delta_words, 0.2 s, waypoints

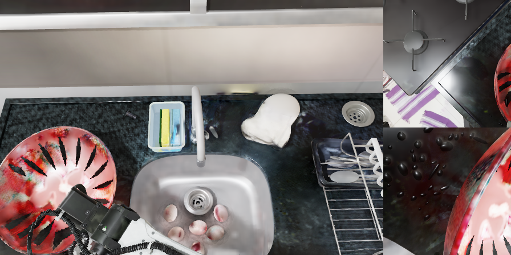R -227 814 193, -40 89 22, -78 -45 43, 8. L -514 582 97, -40 87 30, 70 7 71, 93. Camera 912, -1 87 49, 100 1 0

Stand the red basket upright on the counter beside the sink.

R right 0 close 8 L near 1 tipaway 0 open 1
